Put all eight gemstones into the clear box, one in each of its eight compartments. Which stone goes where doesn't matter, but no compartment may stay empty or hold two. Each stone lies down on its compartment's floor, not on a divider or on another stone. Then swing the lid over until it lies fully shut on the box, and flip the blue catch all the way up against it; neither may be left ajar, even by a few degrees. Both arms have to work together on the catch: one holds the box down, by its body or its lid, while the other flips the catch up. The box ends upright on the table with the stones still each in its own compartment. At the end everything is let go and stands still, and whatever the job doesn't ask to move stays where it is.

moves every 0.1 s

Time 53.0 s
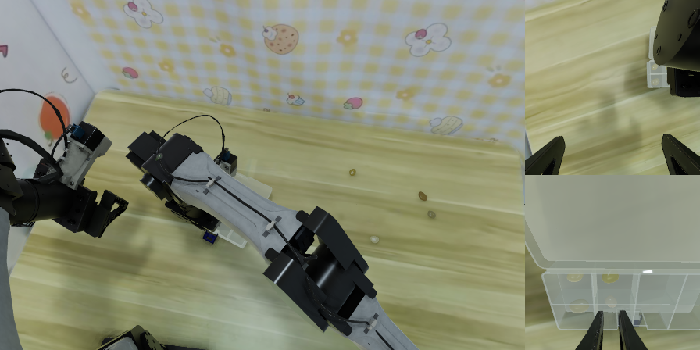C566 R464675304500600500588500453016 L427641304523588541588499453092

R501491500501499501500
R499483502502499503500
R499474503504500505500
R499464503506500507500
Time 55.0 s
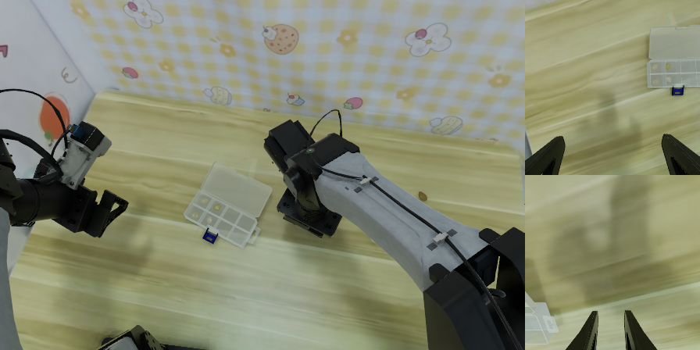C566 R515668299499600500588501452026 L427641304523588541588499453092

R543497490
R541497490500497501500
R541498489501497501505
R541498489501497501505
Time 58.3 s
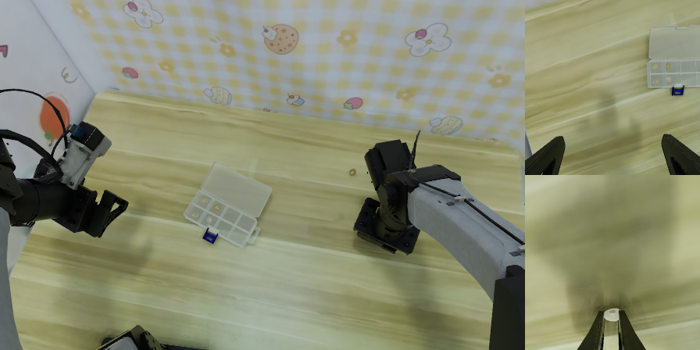C566 R546679294500600499589500454014 L427641304523588541588499453092

R500499500500500500494
R500483500
R500468500
R483459509503500501490
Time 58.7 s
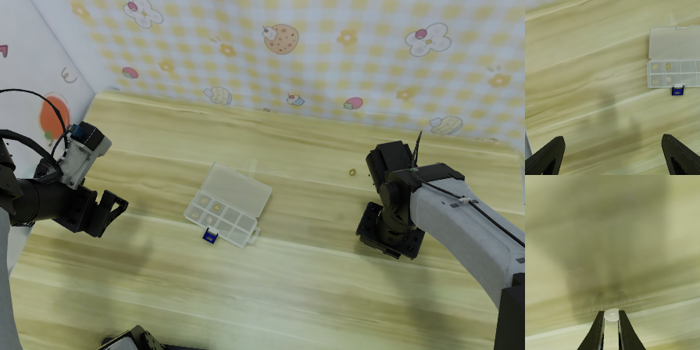C566 R547675290501600494589497455014 L427641304523588541588499453092

R466456523507500502490
R455470522506501502490
R453483517504503502490
R456493513502505501490
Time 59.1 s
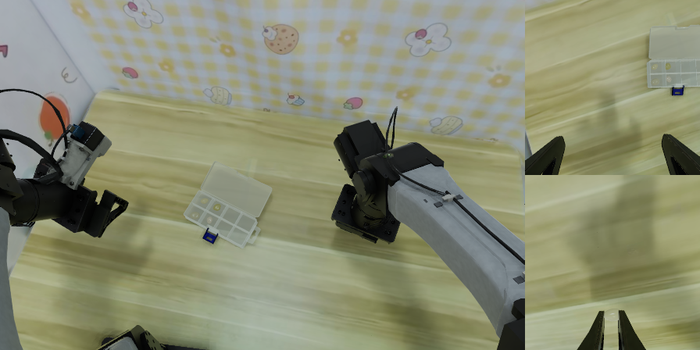C566 R533666296499600501591501458014 L427641304523588541588499453092

R456498511499505501490
R456498512499505501490
R456498512500505501490
R455498511500505501490
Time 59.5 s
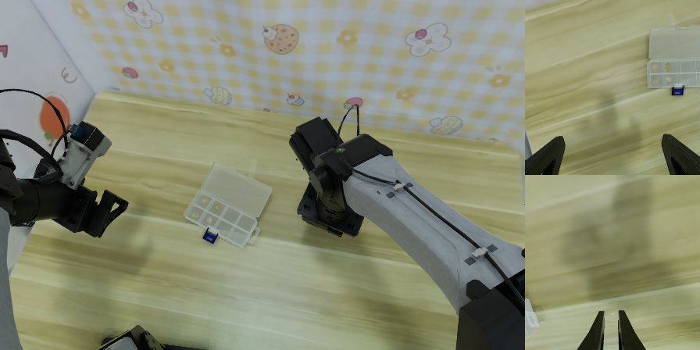C566 R520665298499600501591502458014 L427641304523588541588499453092

R454498511500505501490
R455498511500505501490
R455498511500505501490
R454499511499504501490
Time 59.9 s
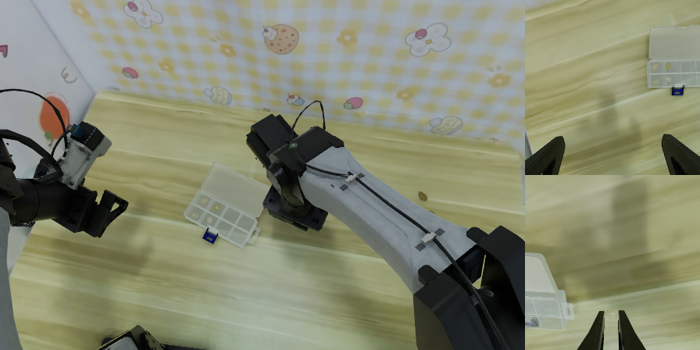C566 R506664301498600502590502457014 L427641304523588541588499453092

R454500511500504501490
R454501510500504501490
R454500509499504501490
R455500509499504501490
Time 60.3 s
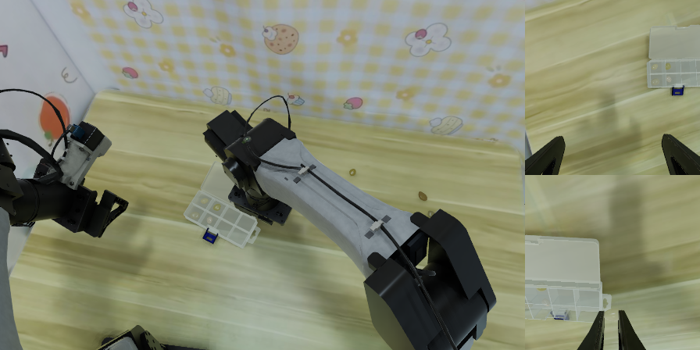C566 R492664304498600502590503457014 L427641304523588541588499453092

R457503509500504501490
R463506507500503501490
R469507505499503500490
R475507504499503500490
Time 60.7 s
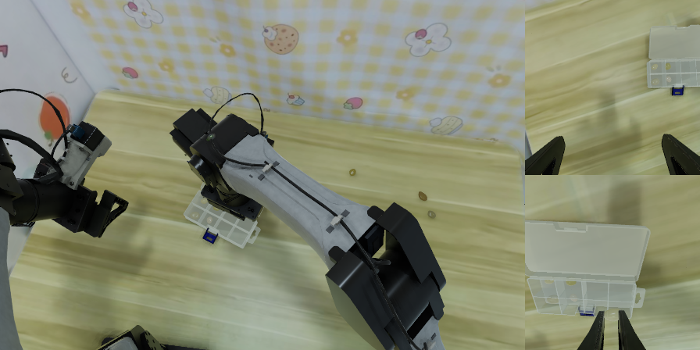C566 R481664306497600503590504456014 L427641304523588541588499453092

R480506504
R485509502
R489511501
R491514501
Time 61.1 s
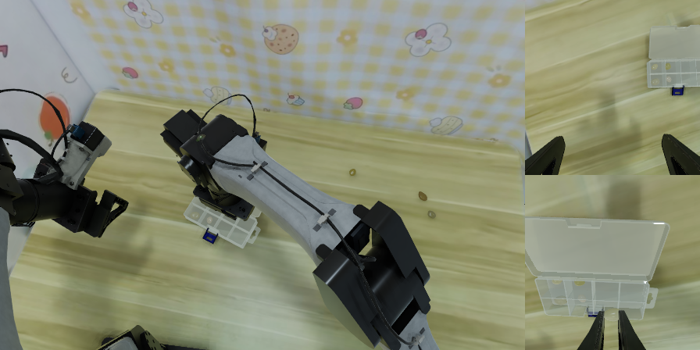C566 R478666306497600503589504455014 L427641304523588541588499453092

R490514501
R489514501
R489514502
R490512502
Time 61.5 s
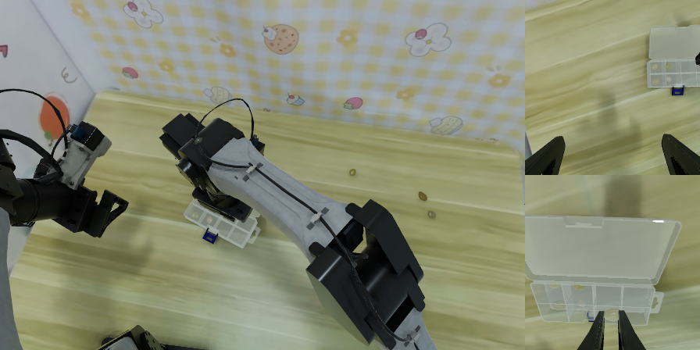C566 R477668306497600502589503455014 L427641304523588541588499453092

R492510501
R492508501
R492507501
R492507501
R493507501
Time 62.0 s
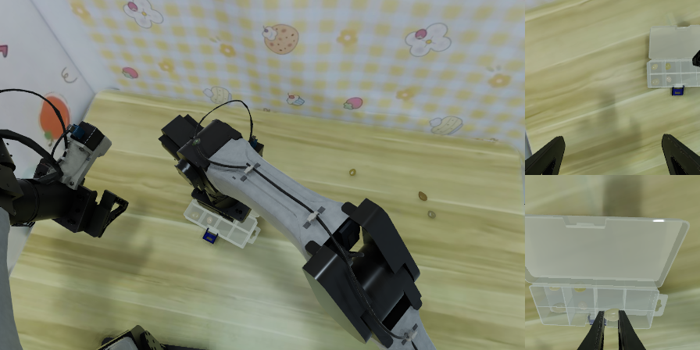C566 R476669306498600502589503454014 L427641304523588541588499453092

R494506500
R496502501
R497499501
R498499501
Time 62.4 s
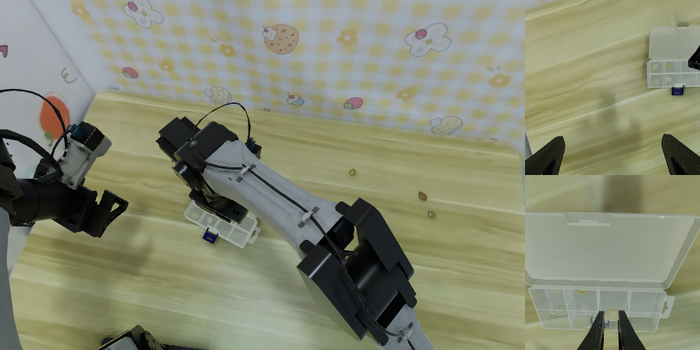C566 R475670306498600502589503454014 L427641304523588541588499453092

hold
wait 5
R501504499499500499490
R501509499498500498490
R502512498498500498490
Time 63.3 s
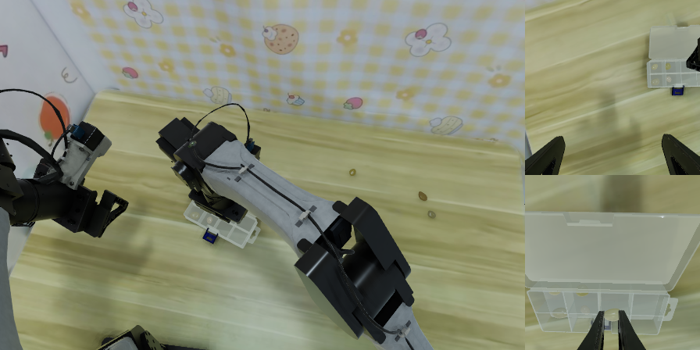C566 R475672307498600501589502454014 L427641304523588541588499453092

R503513497497500497490
R503508497498500498514
R502506497499500498506
R502502498
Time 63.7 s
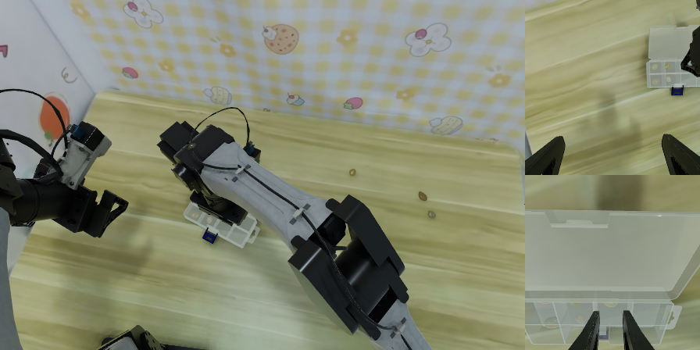C566 R475674306500600500589500454022 L427641304523588541588499453092

R502501498
R503501499
R503501499
R503501499
R502493500501500501500
R501485501502500502500
R500475502504500504500
R498465503506500506500
R507451508508500508500
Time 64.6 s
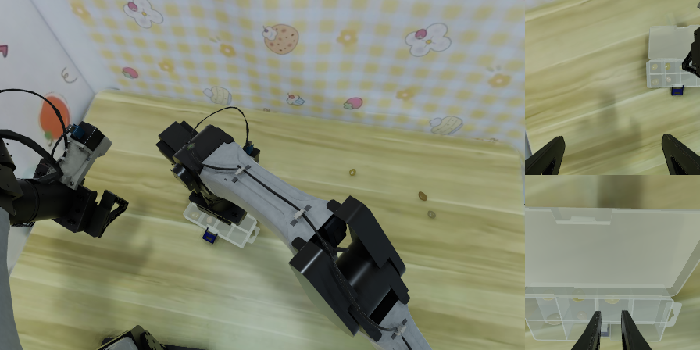C566 R475672306498600501589502454020 L427641304523588541588499453092

R515440511509501510500
R529450514507501507500
R541468516504502504500
R546485515500501500500
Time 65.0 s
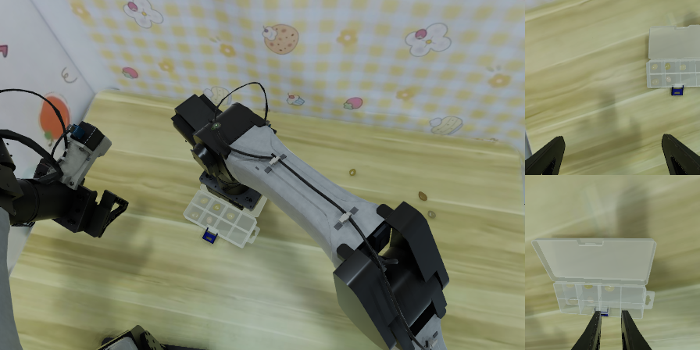C566 R482661311493599507586510451020 L427641304523588541588499453092

R546492512499500499500
R544490511499500500500
R544487509500499501500
R544484511500499501506
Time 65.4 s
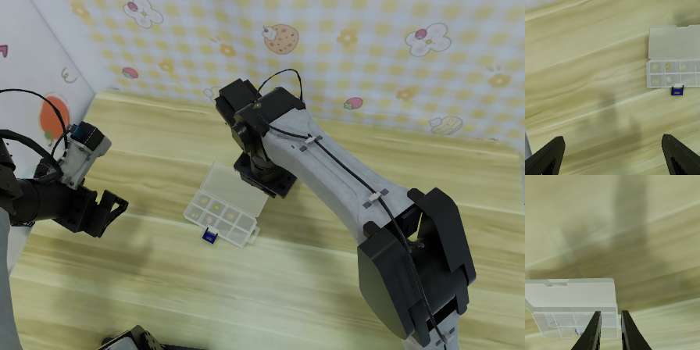C566 R496662316496600504585506447021 L427641304523588541588499453092

R544484511500499501506
R543485510500499500500
R544486508499499500500
R545486507499499500500
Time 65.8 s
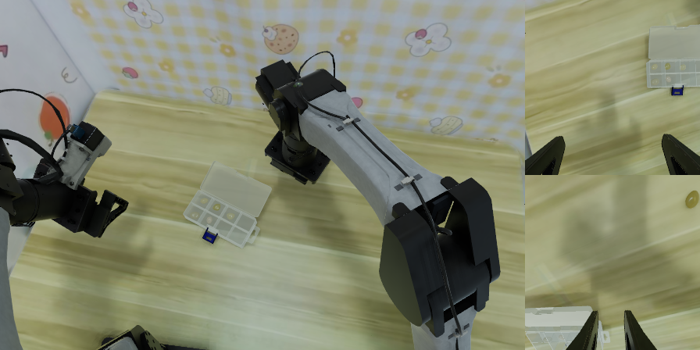C566 R510662322497600503583504444025 L427641304523588541588499453092

R544486507500499500500
R544486508500499500505
R544486507500499500505
R543486508500499500500
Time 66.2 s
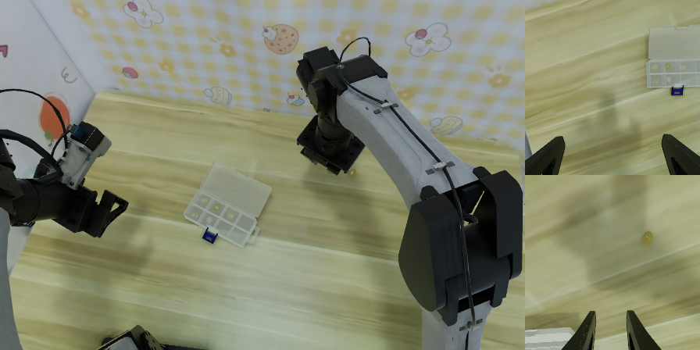C566 R524662326498600500581501441030 L427641304523588541588499453092

R543489510500499499500
R542493513501499499500
R535495513
R526508509
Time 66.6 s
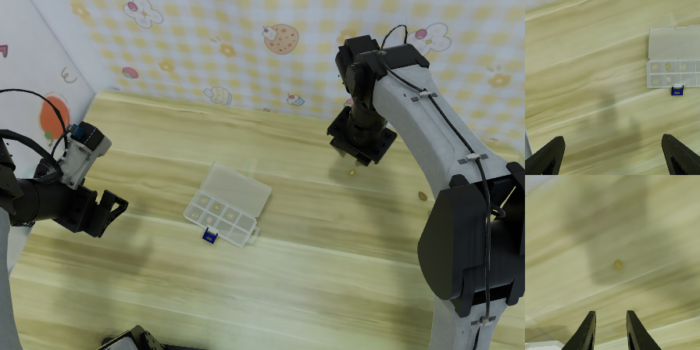C566 R536661329498600500580501439030 L427641304523588541588499453092

R518519506500497499500
R512529502499497499500
R510534494496498498500
R508529492496499498500
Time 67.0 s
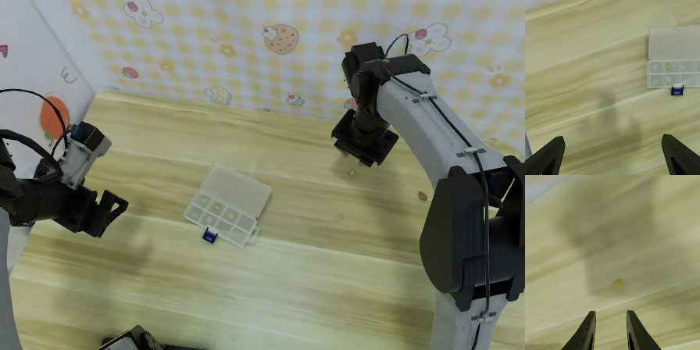C566 R538668332498600501580502441030 L427641304523588541588499453092

R507523493497499498500
R507519495498499498500
R507519495497499498500
R507518494497499498500
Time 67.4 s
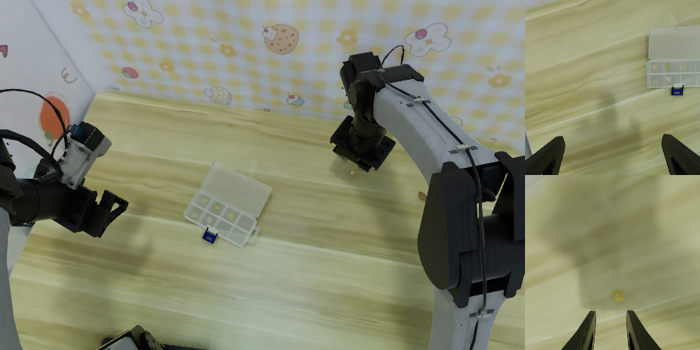C566 R538673332498600501580502441030 L427641304523588541588499453092

R507516494497499499500
R506513493498498499500
R504513494498498499500
R503513493498498499500
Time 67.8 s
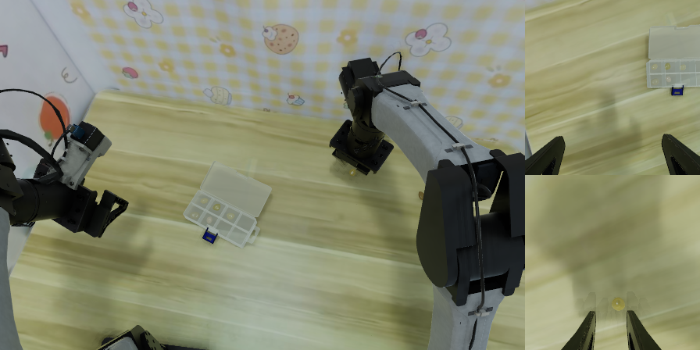C566 R538676332498600501581502441030 L427641304523588541588499453092

R503512494498498499500
R504510493497498498500
R505508493497498498500
R505507494498498499500
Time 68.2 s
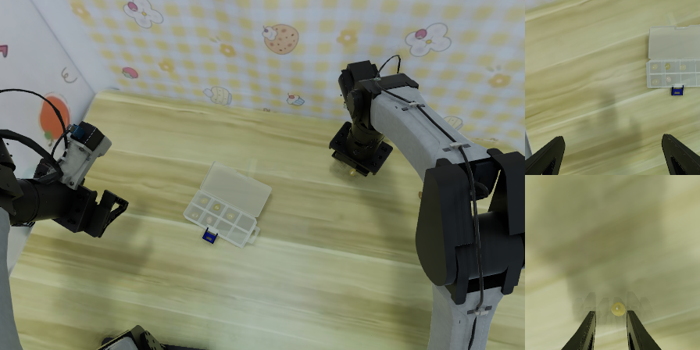C566 R538677331498600501581502441030 L427641304523588541588499453092

R504506494
R504506494498499499500
R504505494
R504503496
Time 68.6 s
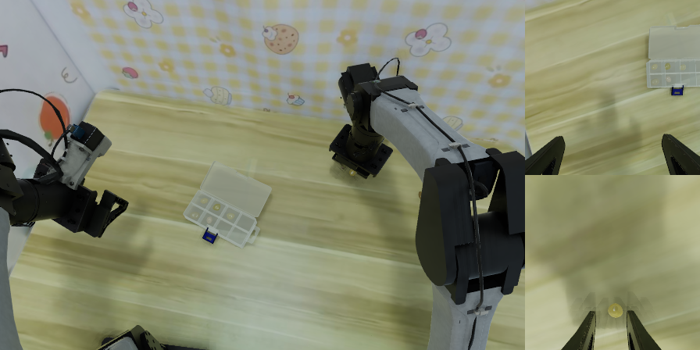C566 R538678330499600500581501441030 L427641304523588541588499453092

R503502498
R502500499
hold
hold
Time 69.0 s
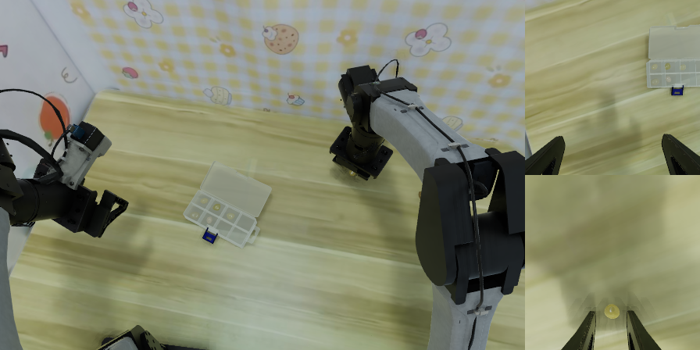C566 R538679330499600499582500442030 L427641304523588541588499453092

hold
hold
R500499501500500500476
R500499501500500500476
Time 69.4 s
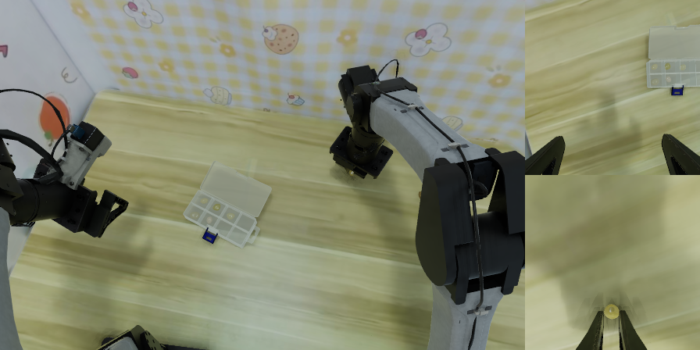C566 R538679330499600499582500442014 L427641304523588541588499453092

R500499501500500500491
R500499501500500500495
R500499501500500500495
R500499501500500500495
R500482501
R500464501
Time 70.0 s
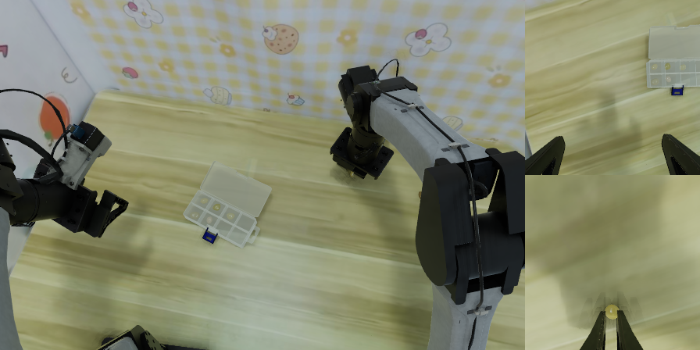C566 R539677328500600496582498442012 L427641304523588541588499453092

R496443505
R492429509506500501490
R479442504508499501490
R467459499509499502490
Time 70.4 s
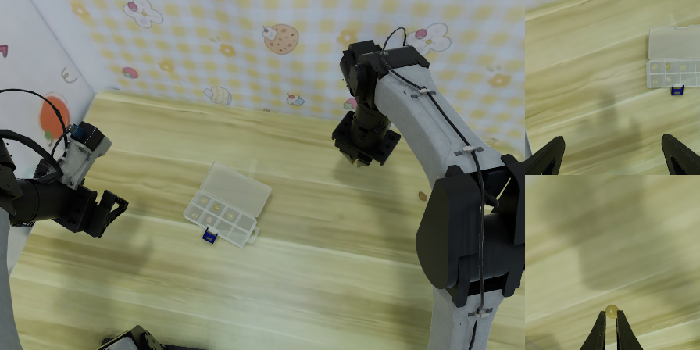C566 R537664328501600495582496443012 L427641304523588541588499453092

R457473490507498502490
R467479491505500502490
R469481488504501502490
R467483485504502502490
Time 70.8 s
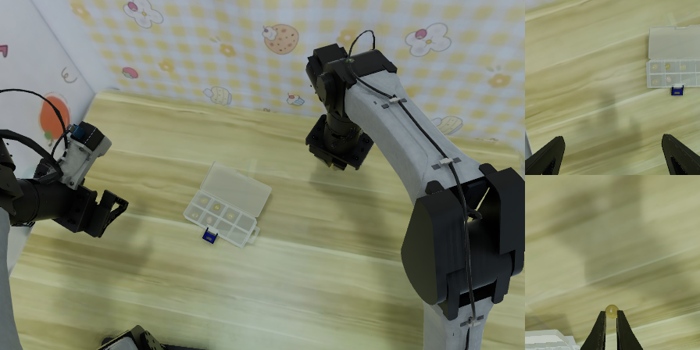C566 R525661325501600497585498447012 L427641304523588541588499453092

R461485482504502502490
R468486483503502502490
R469487484503502503490
R467487484504502503490
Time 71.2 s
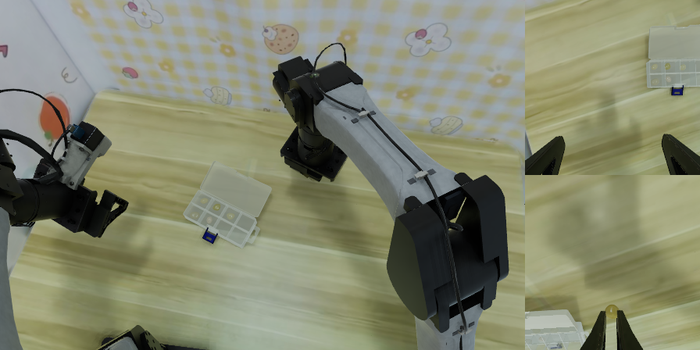C566 R515661320501600497586497448012 L427641304523588541588499453092

R461487483504502503490
R467487485504502503490
R468487486503502503490
R466487487504502503490
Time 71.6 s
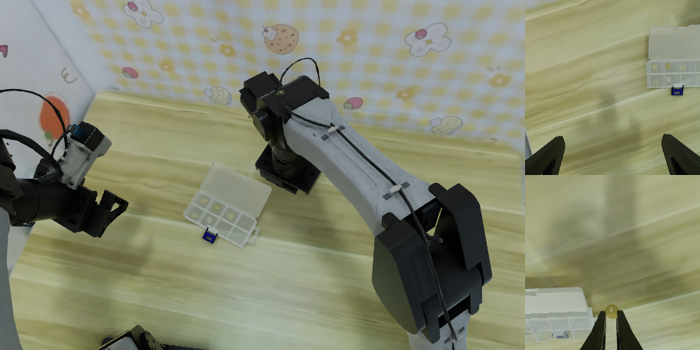C566 R504661314501600498587498450012 L427641304523588541588499453092

R460487485504502504490
R465487489504502504490
R465487491504502504490
R462489491503502504490
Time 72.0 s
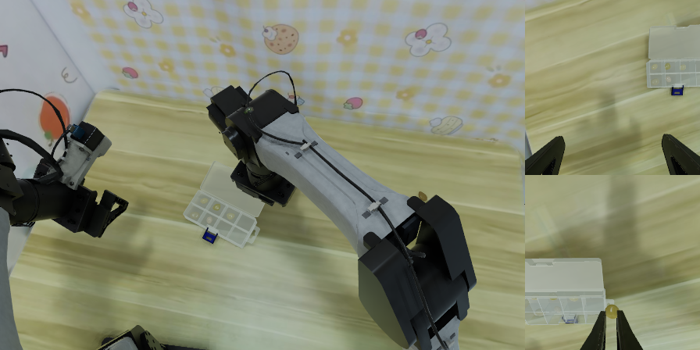C566 R494659309499600500587501452012 L427641304523588541588499453092

R457493487502501503490
R465498488
R467502486
R465502486500502501490
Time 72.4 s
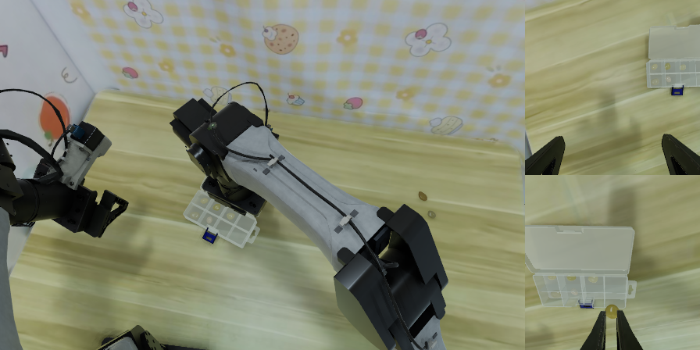C566 R482659305498600502588502453012 L427641304523588541588499453092

R462501486
R471500488
R480507493501502502490
R486512496501503501490
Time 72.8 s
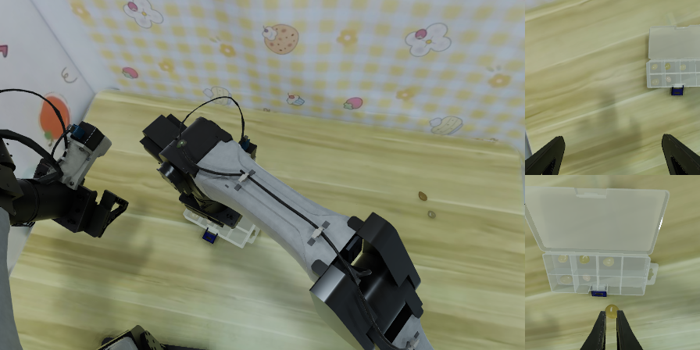C566 R474660302497600503589504454011 L427641304523588541588499453092

R489516496
R493517493
R497519494
R499518496
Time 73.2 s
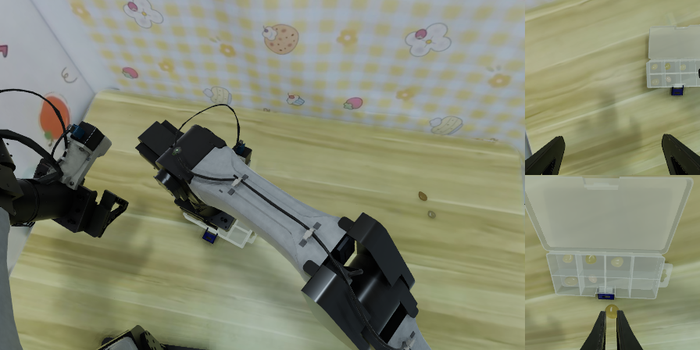C566 R471663301496600503588505454011 L427641304523588541588499453092

R500517496
R501517495
R501516495
R501516495
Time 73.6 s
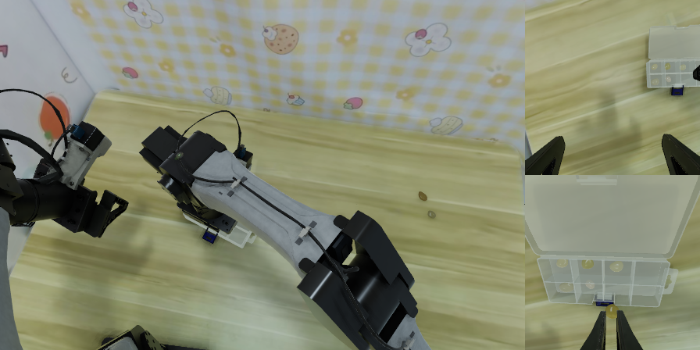C566 R471667301496600503588505453011 L427641304523588541588499453092

R500515496
R500512496
R500509496
R500508496
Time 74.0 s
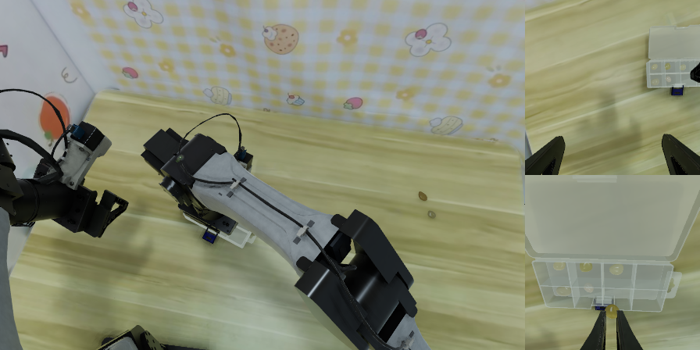C566 R471668301496600503588505453011 L427641304523588541588499453092

R500507496
R500507496
R500507496
R500506496
R500504497
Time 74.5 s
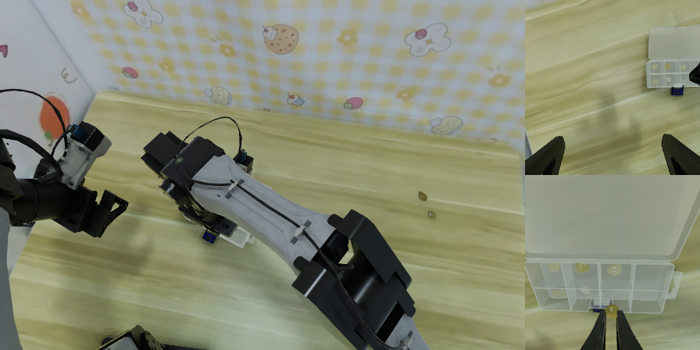C566 R471670300497600502588503453011 L427641304523588541588499453092

R500502499
hold
hold
R500503500499499500490
R501506499
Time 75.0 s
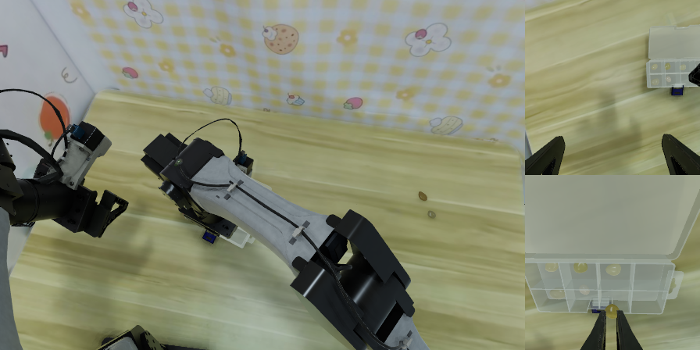C566 R471671300498600502588503452011 L427641304523588541588499453092

R501509499498499499490
R502510498497499498490
R501509498498499498490
R501507498498499498490
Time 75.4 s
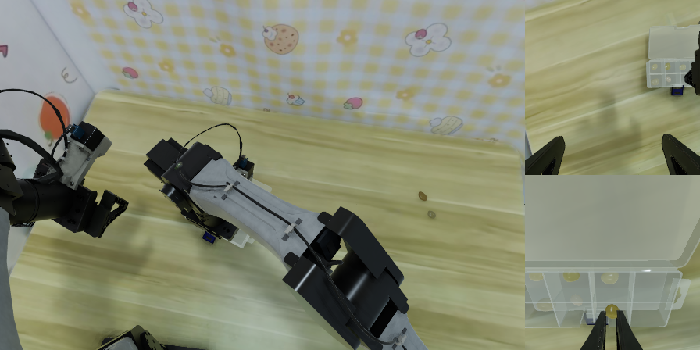C566 R472675300500600500588500452011 L427641304523588541588499453092

R500502499499499499514
R500500500499500500506
R499498500
R499497500
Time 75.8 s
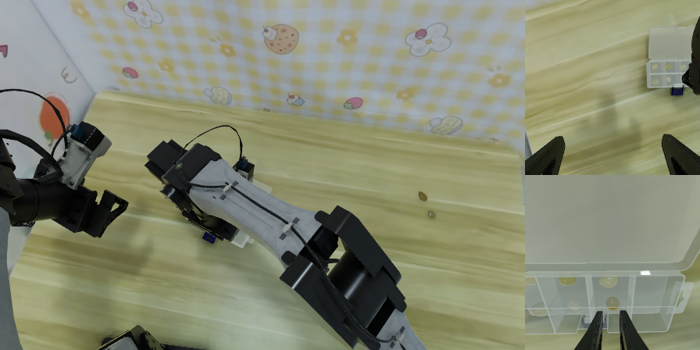C566 R472676300501600499588499452017 L427641304523588541588499453092

R499497500
R499497500
R499497500
R497489502501499502500
R496481503503499504500
R495472505505499507500
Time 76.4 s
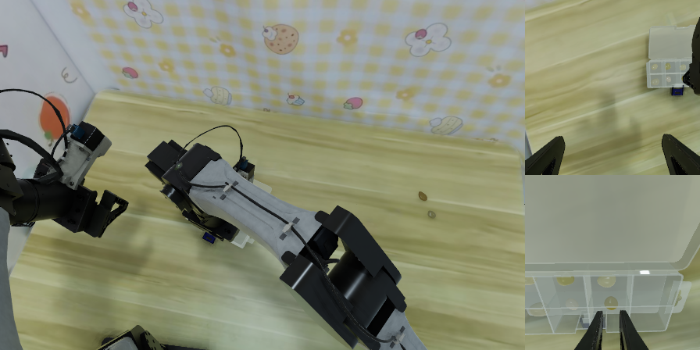C566 R472676299501600499588498452017 L427641304523588541588499453092

R494463506507499509500
R509458507506499508500
R524458509506499508500
R528466508504499506500
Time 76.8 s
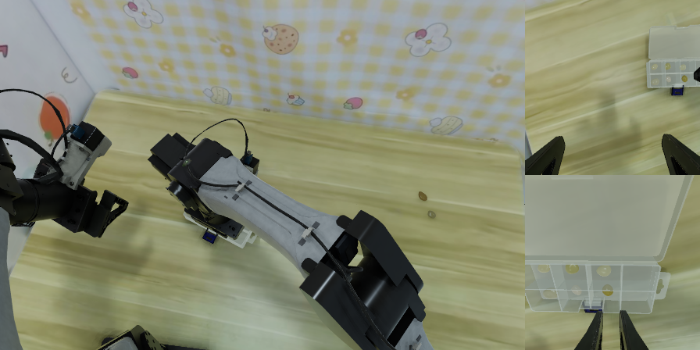C566 R476669300497600503588504452017 L427641304523588541588499453092

R535475510503499504500
R537482508502498503500
R539484506502498503500
R541482507502497504504
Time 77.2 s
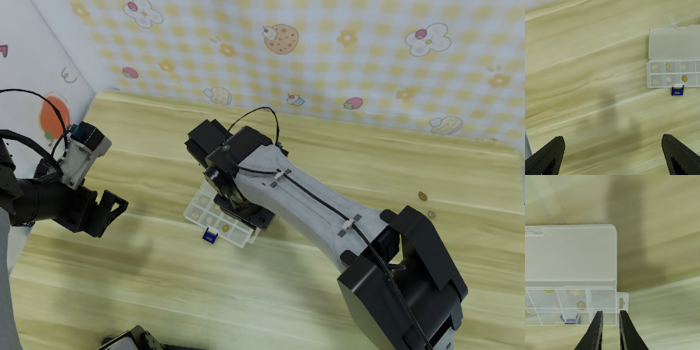C566 R489667303498600502587502451018 L427641304523588541588499453092

R541481507502497504500
R539481507502497504500
R539483507503496503500
R540484507503496503500
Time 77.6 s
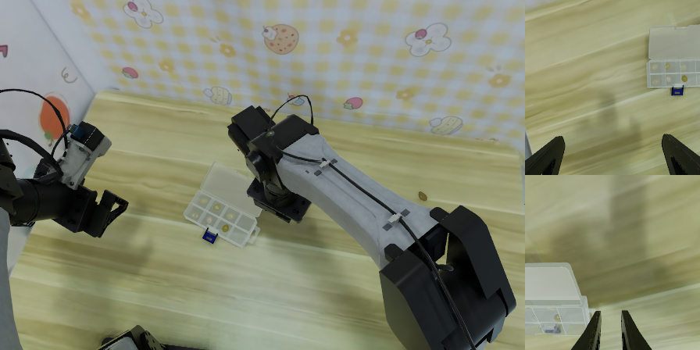C566 R503665305499600501587502450020 L427641304523588541588499453092

R540484506503496503500
R541484507503496503500
R541485506503496503500
R539486506502496503500
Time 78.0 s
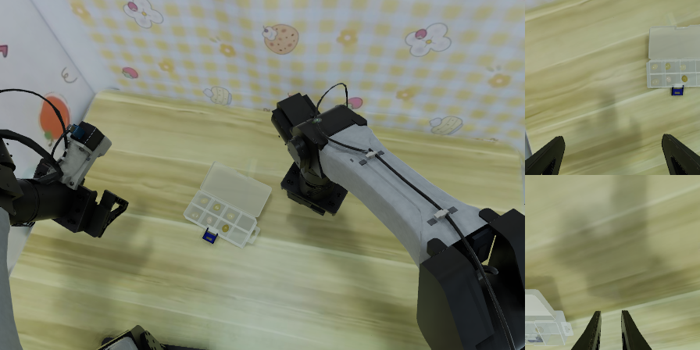C566 R517664308499600500586501450020 L427641304523588541588499453092

R540486505502496503506
R541486504502496503506
R541487502502496502500
R541486502502495502500
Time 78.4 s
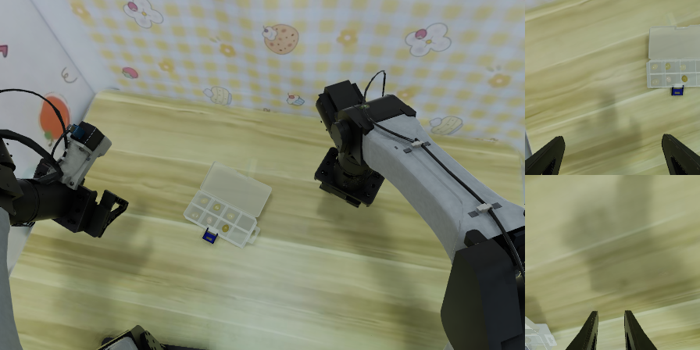C566 R531663311498600500586501449026 L427641304523588541588499453092

R541487502502495501500
R540487502502495501500
R541487501502495501500
R542487501502495501500
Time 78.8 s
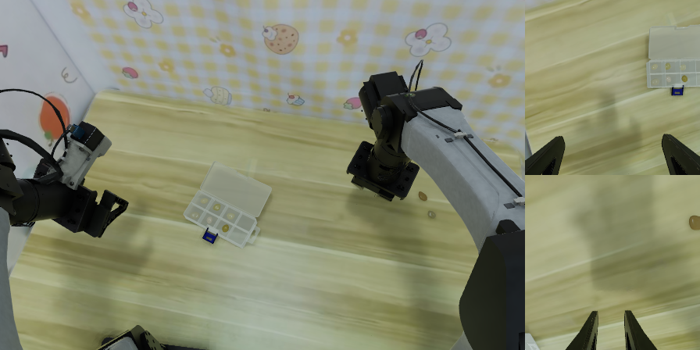C566 R544663313499600498586500449026 L427641304523588541588499453092

R541486502503496501500
R541486503503496501505
R542485505503495500505
R541484507504495500500
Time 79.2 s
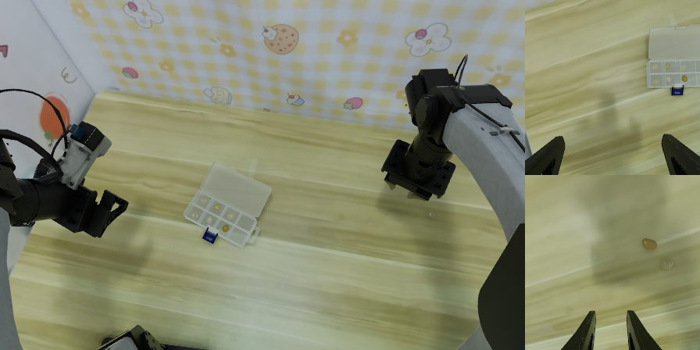C566 R558662313498600497586500449030 L427641304523588541588499453092

R542488511505495499500
R542494510503495499500
R535497508502496499500
R524508506502496499500
